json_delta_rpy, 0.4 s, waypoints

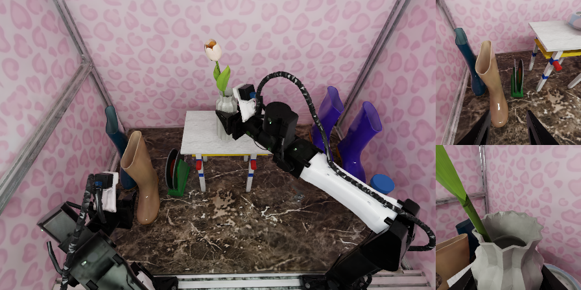R 391 31 442, 76 65 -4, 65 -76 0, 60. L 179 313 331, 90 -12 -41, -14 -99 0, 43. Camera -119 55 892, 64 1 -77, -1 -100 -2

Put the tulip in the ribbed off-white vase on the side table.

{"right": {"position": {"x": -6.3, "y": -5.6, "z": -29.1}, "rotation": {"roll": -0.4, "pitch": 1.5, "yaw": 0.0}, "grip": 0.52}, "left": {"position": {"x": -0.1, "y": -0.1, "z": -0.1}, "grip": 0.47}}
